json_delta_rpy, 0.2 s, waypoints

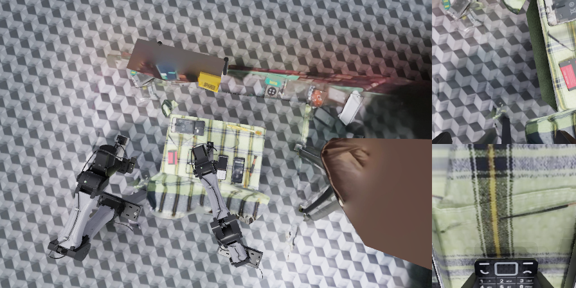R 337 -16 14, 7 1 -100, 21 -98 0, 44. L 263 315 203, 42 0 -91, 0 -100 0, 88. Camera 380 -46 1331, 5 2 -100, 35 -94 0

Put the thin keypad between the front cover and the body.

{"right": {"grip": 0.47}, "left": {"rotation": {"roll": 0.0, "pitch": 0.0, "yaw": -0.1}, "grip": 0.97}}
